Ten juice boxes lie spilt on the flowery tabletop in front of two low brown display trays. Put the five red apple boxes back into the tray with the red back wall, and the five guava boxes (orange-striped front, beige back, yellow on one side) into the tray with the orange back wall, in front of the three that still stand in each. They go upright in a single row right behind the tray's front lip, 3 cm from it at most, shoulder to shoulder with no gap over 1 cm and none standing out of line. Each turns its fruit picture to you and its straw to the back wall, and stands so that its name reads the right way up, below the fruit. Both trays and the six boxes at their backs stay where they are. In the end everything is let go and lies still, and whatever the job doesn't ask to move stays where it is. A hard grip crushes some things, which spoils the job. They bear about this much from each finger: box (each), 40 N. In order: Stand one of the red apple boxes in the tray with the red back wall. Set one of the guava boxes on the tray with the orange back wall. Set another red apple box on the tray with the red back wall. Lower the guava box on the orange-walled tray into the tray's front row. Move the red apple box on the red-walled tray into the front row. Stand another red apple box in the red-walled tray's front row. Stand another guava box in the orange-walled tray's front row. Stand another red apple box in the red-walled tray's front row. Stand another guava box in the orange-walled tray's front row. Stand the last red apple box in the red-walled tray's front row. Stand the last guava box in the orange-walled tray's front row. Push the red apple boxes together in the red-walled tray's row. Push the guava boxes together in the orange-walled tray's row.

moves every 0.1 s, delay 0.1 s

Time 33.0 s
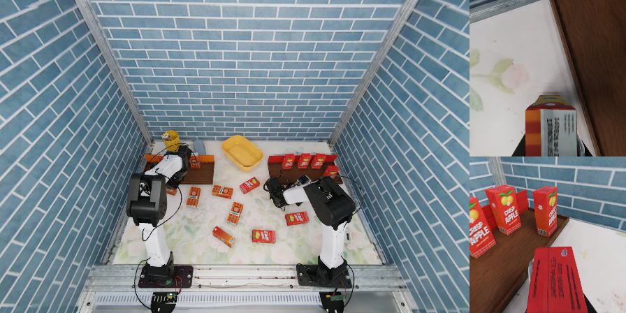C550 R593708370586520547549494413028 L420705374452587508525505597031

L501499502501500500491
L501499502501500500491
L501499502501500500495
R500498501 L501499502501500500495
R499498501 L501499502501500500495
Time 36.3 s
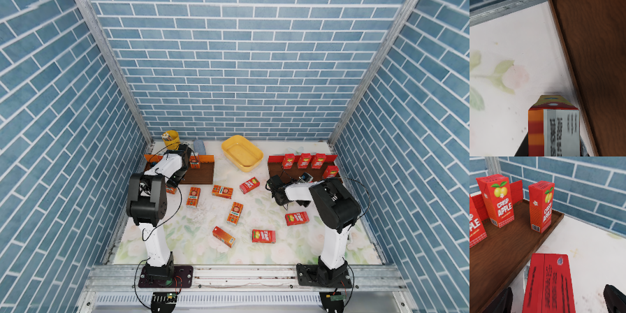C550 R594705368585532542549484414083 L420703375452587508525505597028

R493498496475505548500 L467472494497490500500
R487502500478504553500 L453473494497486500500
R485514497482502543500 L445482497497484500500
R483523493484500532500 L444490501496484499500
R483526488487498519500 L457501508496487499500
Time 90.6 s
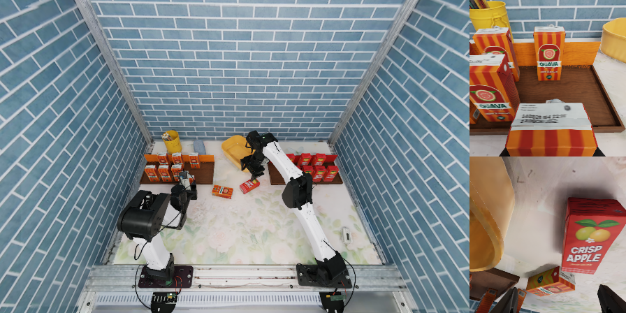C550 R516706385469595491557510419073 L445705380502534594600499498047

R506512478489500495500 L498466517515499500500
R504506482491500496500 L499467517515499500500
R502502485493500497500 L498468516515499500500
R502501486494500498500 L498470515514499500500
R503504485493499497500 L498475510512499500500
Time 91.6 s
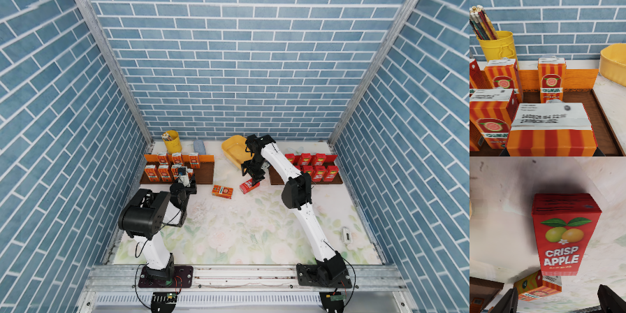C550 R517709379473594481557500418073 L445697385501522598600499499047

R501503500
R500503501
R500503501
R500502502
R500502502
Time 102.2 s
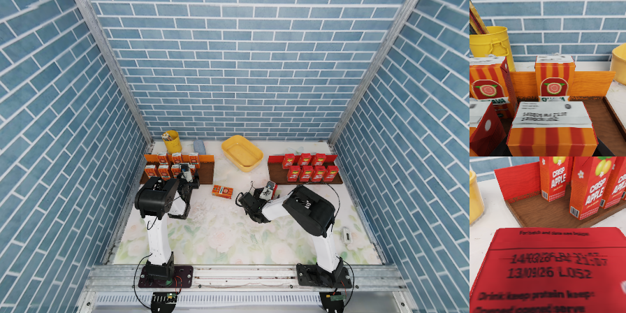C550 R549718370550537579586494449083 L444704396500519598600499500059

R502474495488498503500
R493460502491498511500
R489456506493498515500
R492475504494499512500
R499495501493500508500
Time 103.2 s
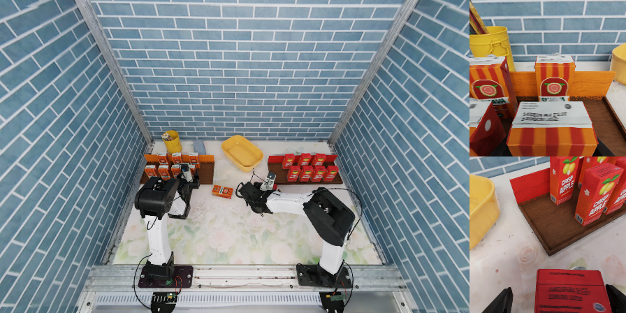C550 R545706370543550575588496453083 L444704396500519598600499500059

R504506500498501502495
R504506500498501502491
R504506500498501501491
R503504499498500501491
R501503499499500500491
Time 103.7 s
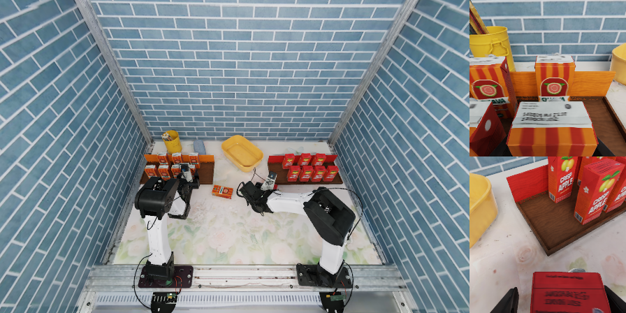C550 R546707370542552574588496452071 L444704396500519598600499500059

R501502499499500500491
R500500500500500500491
R500500500500500500491
R500500500500500500491
R500500500500500500491
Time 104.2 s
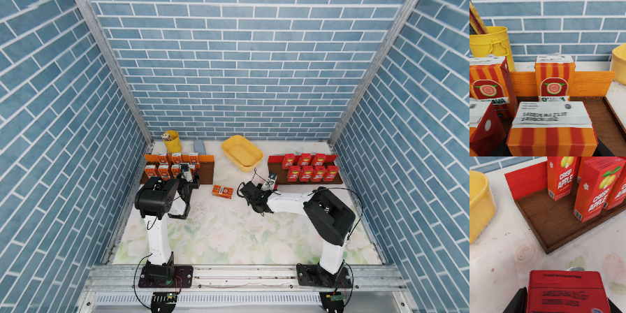C550 R546708369542553574588496452055 L444704396500519598600499500059

R500500500500500500491
R500500500500500500491
R500499500501500500491
R500499500501500500495
R500499500500500500495
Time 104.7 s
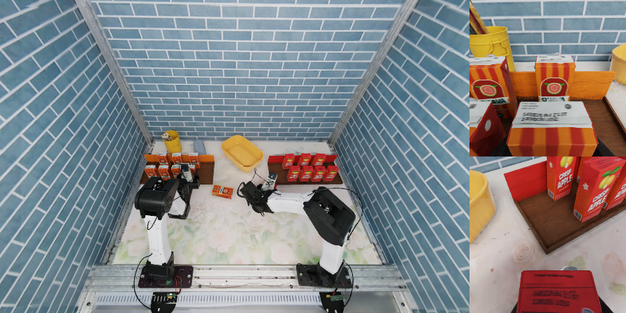C550 R546708369542553573588496452046 L444704396500519598600499500059

R500499500500500500495
R500500500500500500506
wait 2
R501499500 L500499499
R501498499499500499500 L500498498
R501494499499499498500 L501496494
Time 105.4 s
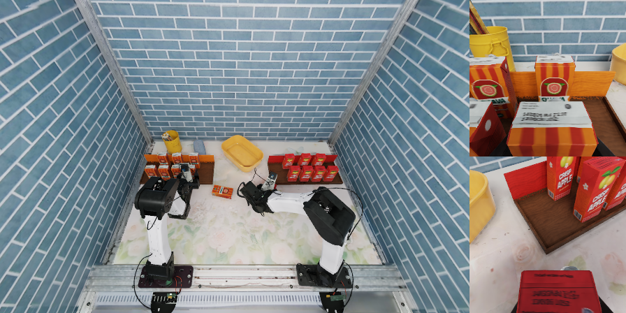C550 R546708369542553573588496452046 L444704396500519598600499500059

R500490500499498497500 L501495490
R501482502498496497500 L502495482
R502475504497493497500 L502495476
R504465511497488500500 L503509460490501504500
R505456518498484503500 L503522447482501508500
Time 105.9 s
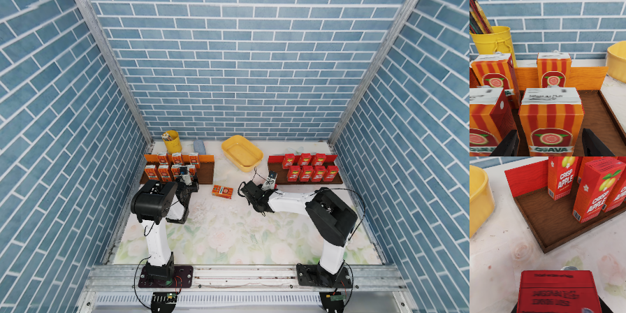C550 R547707369542554573589492455046 L444703390500520598600499500059

R510458521500478505500 L508521452476505515500
R512464522502473506500 L515519463474509521500
R513474518505469504500 L519519476471513526506
R510476518508467504500 L521526479467516529506
R504479521511470503500 L521531481464519532506
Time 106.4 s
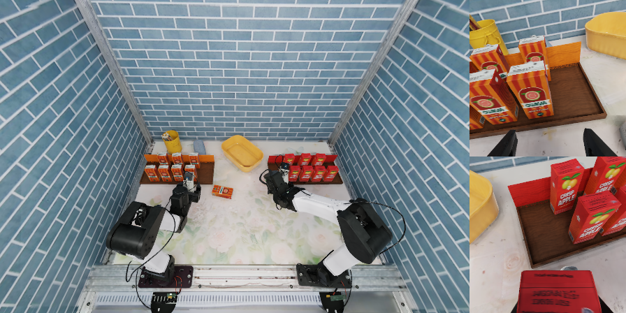C550 R557699373525561575596494473046 L450700375505534594599512490061

R500478526514474503500 L522530480462522534500
R495483529514480503500 L523528477461526536505
R494488529512485502500 L525525475461529537500
R491490528510490502500 L525523473461532537506
R491492524508493502500 L524525471459535537505
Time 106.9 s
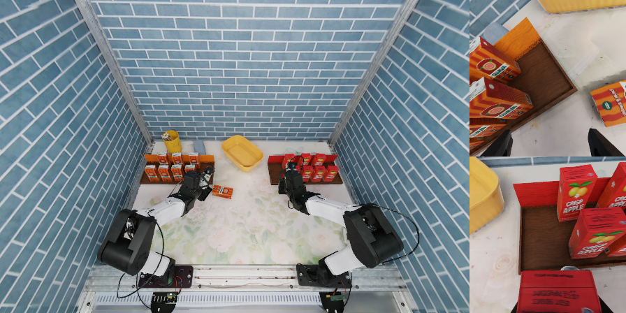C550 R565702378506560580600495496046 L464700374510567573579540453071

R490487519508494502500 L522527469458537537500
R491480518510496503500 L520524467457539536500
R491476517510497503500 L520520466457541534500
R492476516510497503500 L519517465457542533500
R492478514509498503500 L521515469459540530500
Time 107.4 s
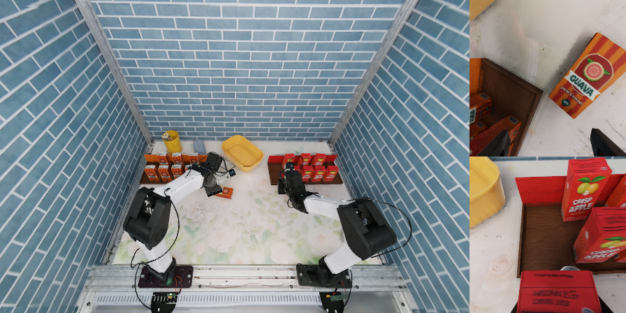C550 R564705380504560580600495500046 L478702373503592540531537412074

R493478514509498503500 L522513473461539527500
R494480513508498503500 L523515483469532521500
R495483511507499502500 L522517490475526516500
R496487508505499502500 L507521484480517513500
R498493503 L496524479482511511500
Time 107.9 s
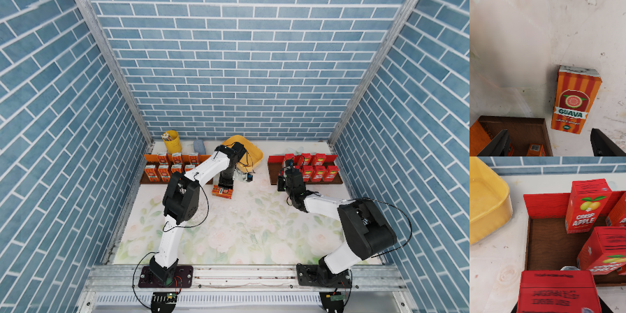C550 R563701383501555584600497501046 L493704376492598517486515402074

R499498500 L488521475484506509500
L489516479487504507500
L491514483489502506500
L492514484490501506500
L492514484490501505500
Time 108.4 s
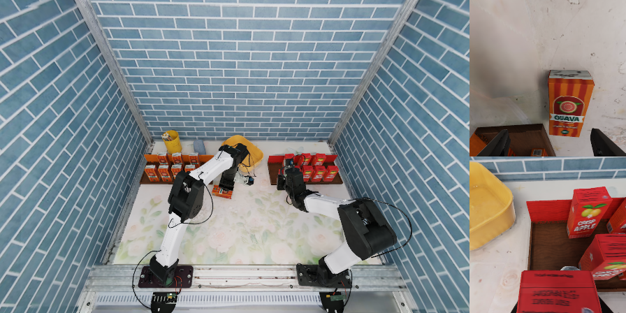C550 R562700384500553585600497502046 L493706374489599512479509403074

L492514484490501505500
L493512486491501505500
L495507488493501503500
L498502492496500502500
L500498497
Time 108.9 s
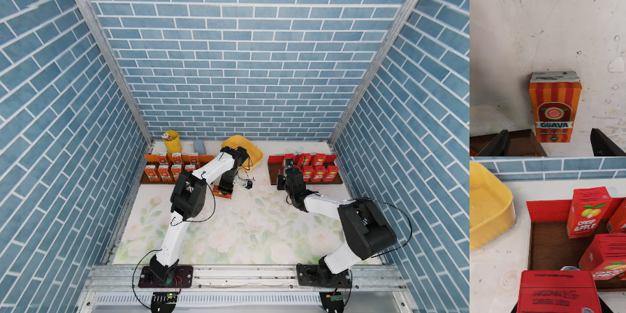C550 R562700384500553585600497502046 L491710371484599504478500402074

L501497499
L502497501
L502498502
L502498502
L501499502
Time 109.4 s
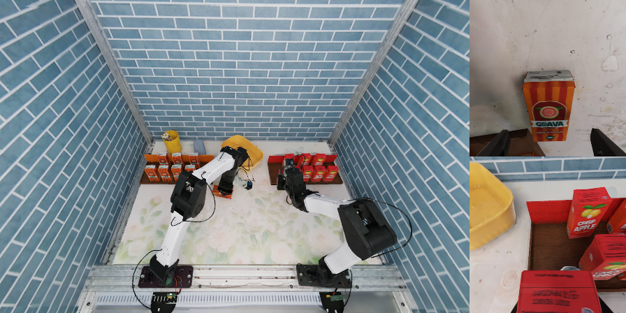C550 R562700384500553585600497502046 L490710370484599502478499402074

hold
R501502499
R501502499
R501502499
R501502499
R501502499
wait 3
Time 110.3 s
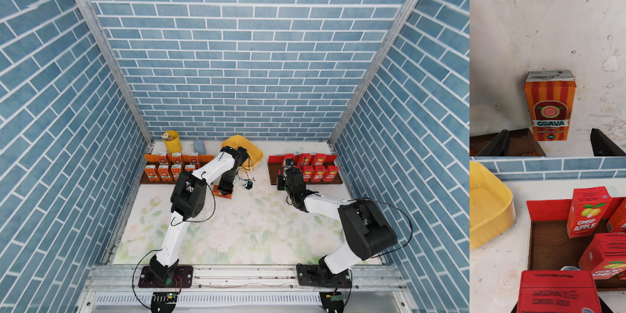C550 R562700384500553585600497502046 L491709370484599503478499402074

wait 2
R500499503 L503503503502500499500
R501498507501498499500 L505507506503499498500
R502499514 L504515505503499498500
R502500521502497500500 L501523502
R498500531503497501500 L497530497499500500500
R495501537504497501500 L496530496498500501500
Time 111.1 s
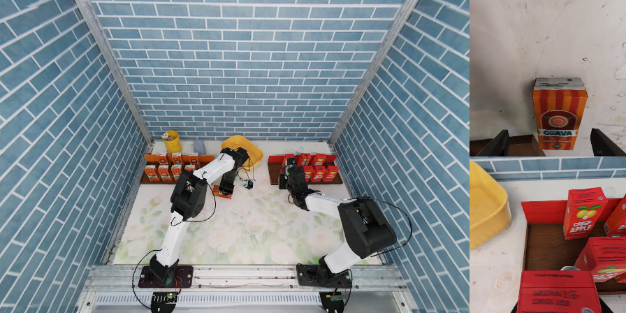C550 R565701386500554584600497502046 L492713371486599505479502402074

R493506530504498501500 L496525497
R493512521503498500500 L496523497
R495513511 L496518496498500501500
R496512508501498500500 L496514497
R497507507 L497510497
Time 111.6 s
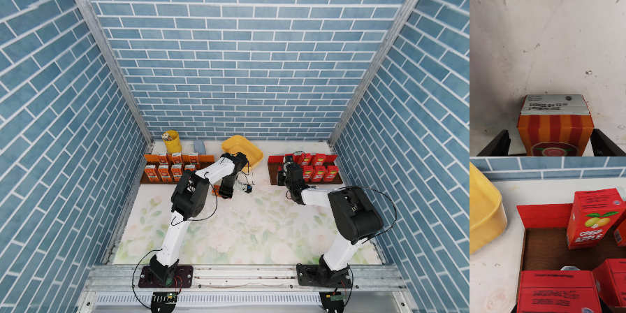C550 R564705393499554584600498503046 L491719371485599505479501402074

R497506506 L496509496
R498506505 L496508496498500501495
R498506504 L496508495497500501495
R498506504 L496508495497500501491
R498506504 L496507495498500501491
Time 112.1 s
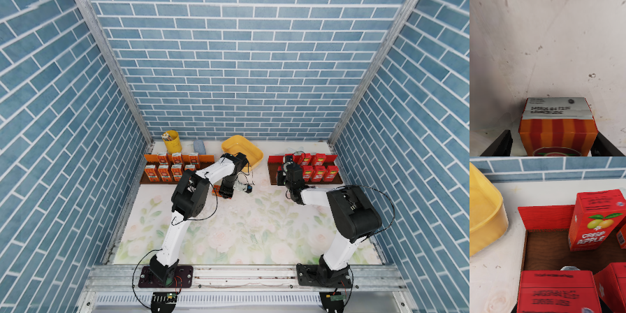C550 R564706393498553585600499504046 L491720371485599505479502402070

R498506503 L497505496498500501491
R499505503 L499502499499500501491
R499502502 L501500501500500500491
R499502501 L501498501500500500491
L501497502501500500491
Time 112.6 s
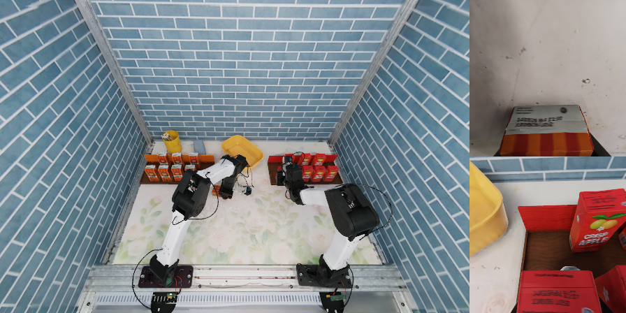C550 R564707394497552585600498504046 L490722369484599502479499402052

L501497501501500500491
L500497501501500500491
L500497502501500500495
L500497502501500500495
L500497501501500500495
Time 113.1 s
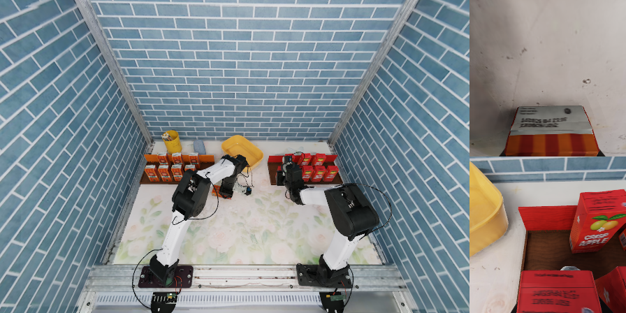C550 R564707394497552585600498504046 L490722369484599502479499402047

L500497501501500500506
L500497501
L500497501
L500497501
R500502499 L500497502
L500498502
L500497501
hold
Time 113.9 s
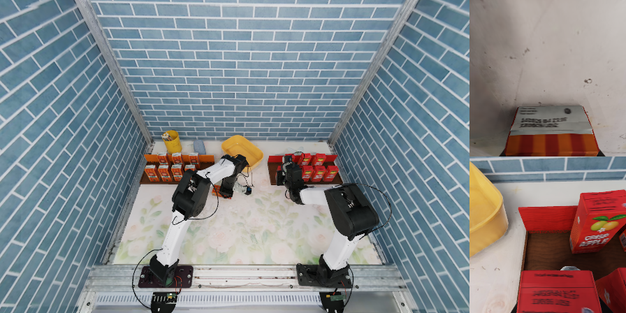C550 R564707395497552585600498504046 L490722369484599503479499402047

hold
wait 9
R500501499499500499514
R500501499499500499512
R500500500500500500508
R500496502
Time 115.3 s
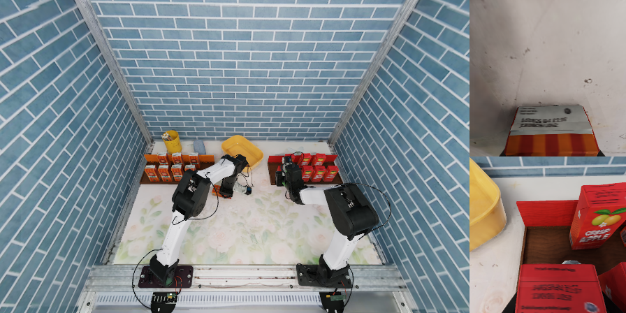C550 R564708394498554584600498504058 L490722369484599503479499402047

R500494502
R499494502
R499494501 L498498498499500500500
R500495500 L496496495497500501500
R500494498501501500500 L504489506503497498500
R500494496 L512483517508494494500
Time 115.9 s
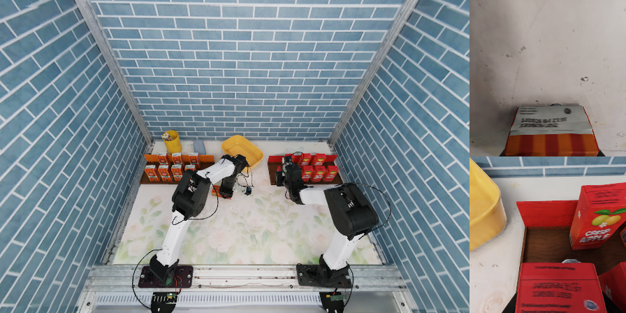C550 R564708394498554584600498504058 L490722369483599502479498402047

R501493492 L511469526520485488500
R502491489500501500500 L507457530529477482500
R501488483499501500500 L495457525534470478500
R501487479 L487463525537465476500
R501485473497502500500 L482473526537462473500
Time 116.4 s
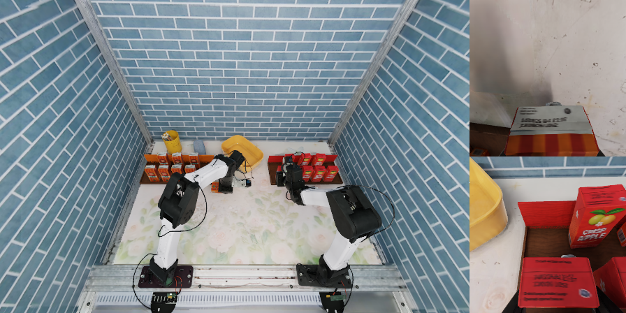C550 R564706392497554584600498505058 L489710371495598521501521402047

R502485468496503501500 L482477530538460471500
R501489467494508500500 L484473533540461467500
R501496468493513499500 L485465535542461464500
R496506474492519495495 L485459536543463461500
R494512479492523492495 L484454535544465459500
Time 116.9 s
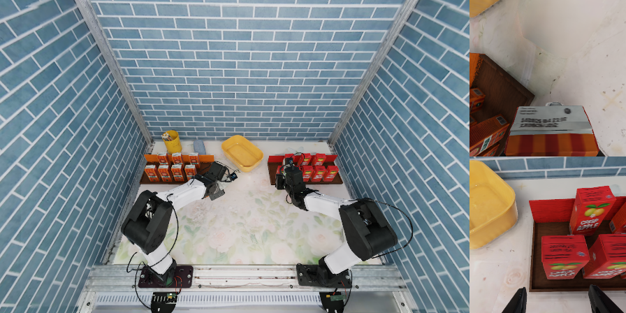C550 R561699384499555583600498502058 L479705370503586551547544424047

R485515493496524487491 L483452533544467457500
R480523502499524483491 L482450530544469455500
R487529510500521483491 L482447528544472454500
R496527514502518485491 L481443525545475453500
R506517518503515489491 L482449522542479457500
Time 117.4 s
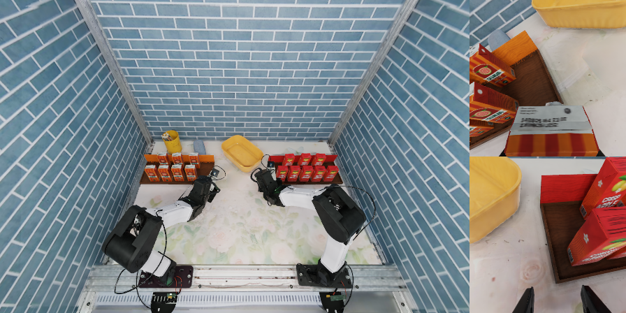C550 R548709383524559577597482484042 L469699374507555584590533471047

R509511520504512492491 L482456518538482461500
R510506516503508494491 L485476523529486471500
R512506511502506496491 L486494526521489479500
R513502507501505497491 L489497527516492486500
R511499505501505498491 L493493524514495491500
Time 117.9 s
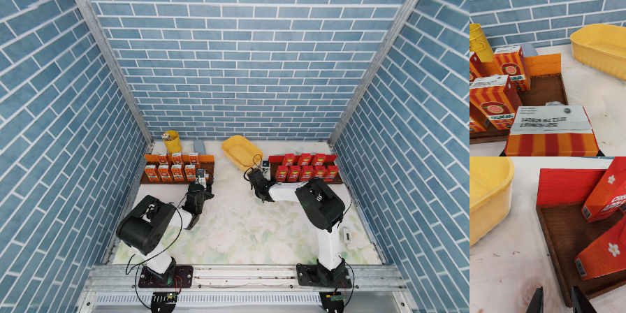C550 R547715389534556576594476475026 L463700379502533594600507495047

R508498503501504498491 L498480520514497493500
R508499501501503497491 L501473518515498494500
R509501499500503497492 L501475514513499494500
R509501499500503497494 L500479511511499495500
R508502499500503497495 L500482510510499496500
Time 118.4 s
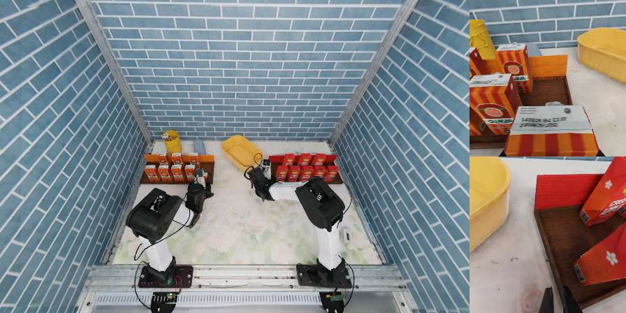C550 R548714390534555576594477474011 L462701382501530596600503498047

R507502498500502498500 L500483509510499496500
R504502498 L501483509510499497500
R502501498 L500484507509500497500
R501502498 L501484505508500497500
R501502498 L500486503506500498500
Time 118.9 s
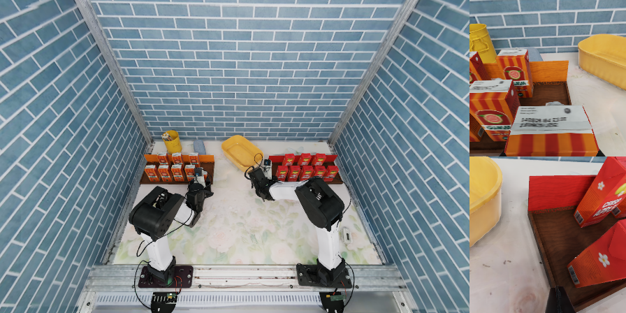C550 R550714391537554576593475472003 L461699384501525597600501499047

R501502498 L502491502504500499500
R501502498 L501496501
L501498500
hold
L501502499
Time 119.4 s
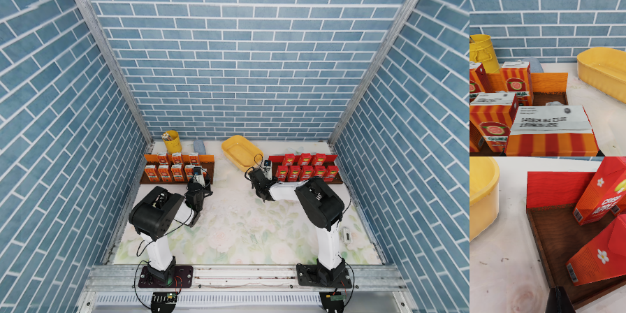C550 R550715390538554575592474472003 L461696385501520598600499500047

L501503499
L500502499
L500502499
L499502499
L500502499
L499502499
L499502499
L499502500
L500502499
hold
R499499501
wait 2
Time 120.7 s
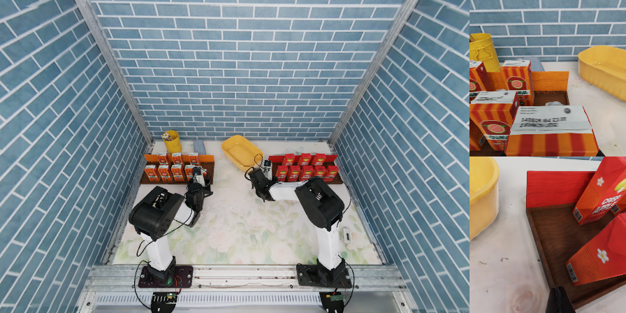C550 R550715390538554575592474472003 L461696385500521598600499500047

hold
R499499502 L500499502501501500500
R500500504 L500498504502501500500
R501501508 L501500509
R501503512501499501500 L503501513503502499500
R506506513 L503503519503502499500
R509510513501498499500 L501502521503502499500
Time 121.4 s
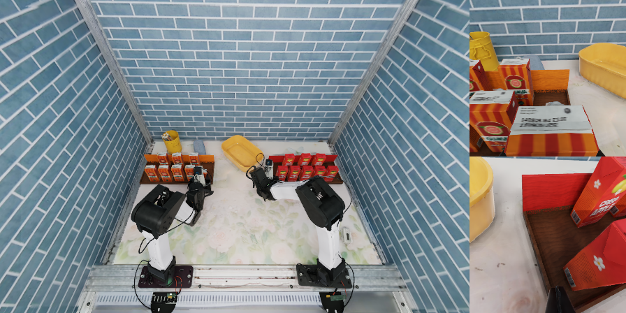C550 R551714391538554575592476471003 L461698386500522598600500500047

R514510509 L502497525505502498500
R517511504499497497500 L503494528507502497500
R518509501498497497500 L503499522506502498500
R517505501499497498500 L503505515504502498500
R518501502 L502509507503503499500
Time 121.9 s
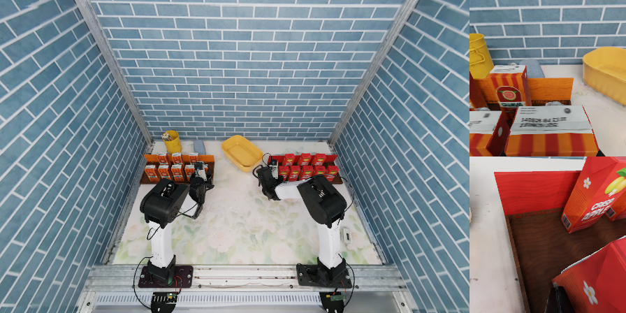C550 R559717394538553575592476470003 L461700395499519598600500501047

R520498501 L502508505502502499500
R520495502 L502504505503502499500
R521492502 L502500505503502498500
R522492503501498499500 L502501503502502499500
R523492503 L501503502
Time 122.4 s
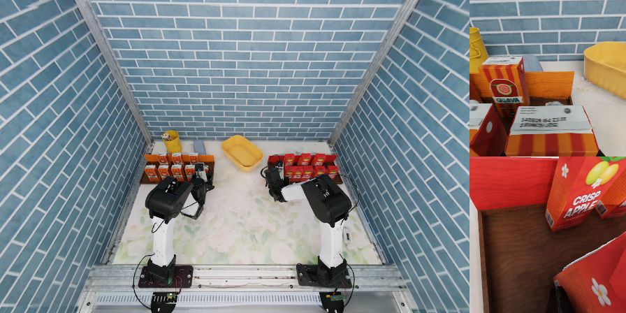C550 R566720393537554575593476472003 L462704396500520598600500500047

R523492503 L501502502
R525493502 L501502502
R526493501500500498500 L501502502
R528493500 L501502502
R527494500500502497500 L501502502
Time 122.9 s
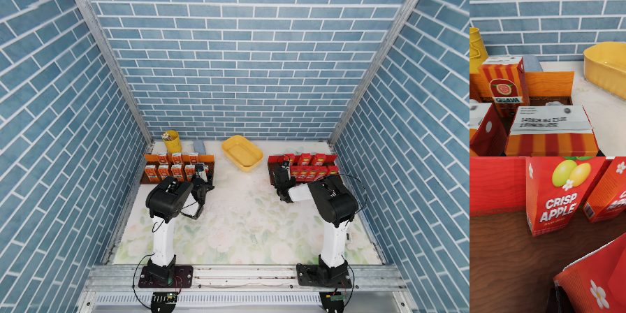C550 R573720394534555576594477474003 L462704396500519598600500500047

R524494499500503497500 L501502502
R518494500501503497500 L501502501
R515494499500503497500 L501502500
R515494498500503496500 L501502500
R515494498500504496500 L501502499
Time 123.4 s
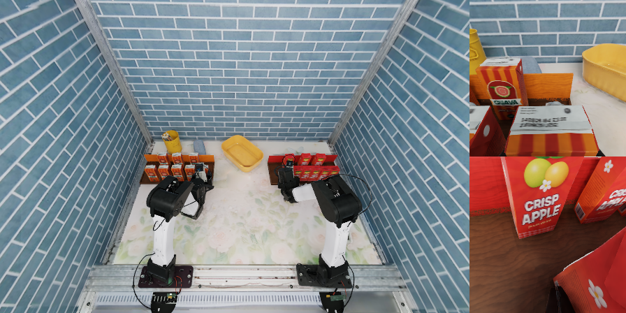C550 R577720394533556576594478475003 L462704397501518598600499499047

R515494498500504496500 L500502499
R514495497500505496500 L500502499
R511496496500506496500 L500502499
R507498496500506496500 L500502499
R498501494498506495500
R489503491496506494500
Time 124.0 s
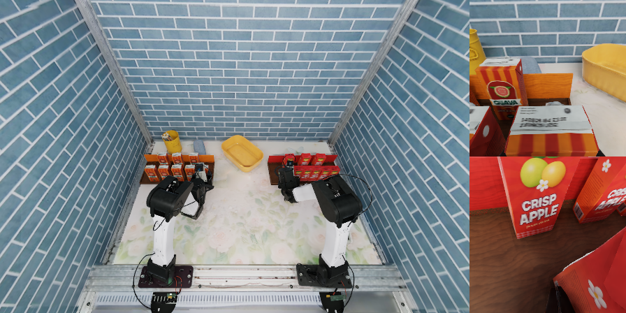C550 R577720394534556576594478474003 L462704397502518598600499499047

R482493484496504494500
R478484477495502496500
R477471461494494498500
R480457449493488501500
R503457446490484505540
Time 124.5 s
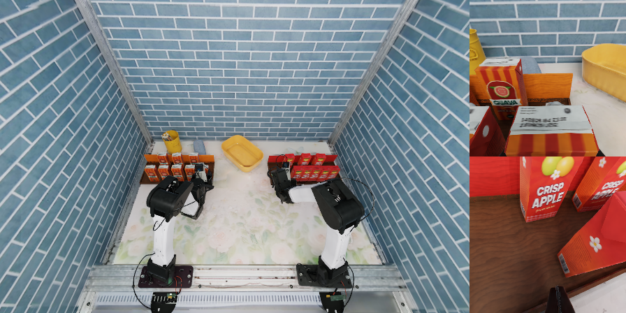C550 R572714385538558572592472474003 L462704397502518598600499499047

R522465450486482508540
R543473459486483510540
R554477465487484511540
R549481472491486510540
R540483478494487509522
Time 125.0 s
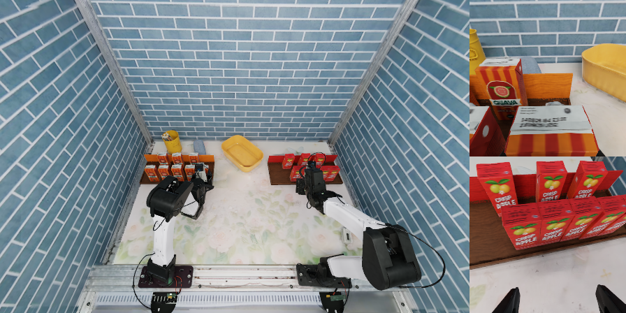C550 R592694370526564572597482481078 L462704397502518598600499498047

R521492484495488507507
R509495491496489506500
R495496498498490504500
R489494503500490503500
R488491505502492502500
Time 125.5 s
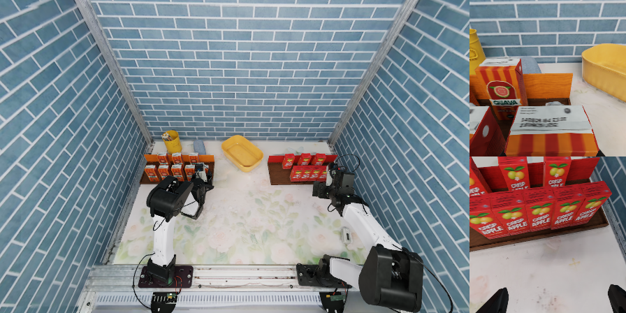C550 R606692363520570569598488485091 L462704397502518598600499498047

R490490506502494502500
R491490506502495501500
R491490506502495501500
R493492506502496501500
R494495503502497501500
